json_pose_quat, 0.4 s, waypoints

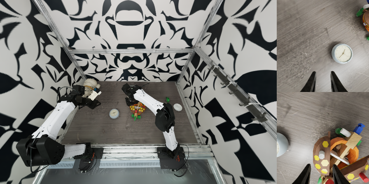R 352 -7 140, 23 9 -97, 31 -95 -1, 38. L 325 263 187, 42 -33 -85, -54 -84 6, 24. Camera -54 -57 801, 63 -1 -78, -1 -100 1
{"right": {"position": [0.352, -0.007, 0.140], "rotation": [0.024, -0.980, -0.157, -0.124], "gripper": 0.038}, "left": {"position": [0.325, 0.263, 0.187], "rotation": [0.104, 0.924, -0.263, 0.256], "gripper": 0.024}}

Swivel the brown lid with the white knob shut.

{"right": {"position": [0.353, -0.006, 0.141], "rotation": [0.024, -0.979, -0.157, -0.130], "gripper": 0.039}, "left": {"position": [0.328, 0.282, 0.195], "rotation": [0.064, 0.931, -0.205, 0.294]}}
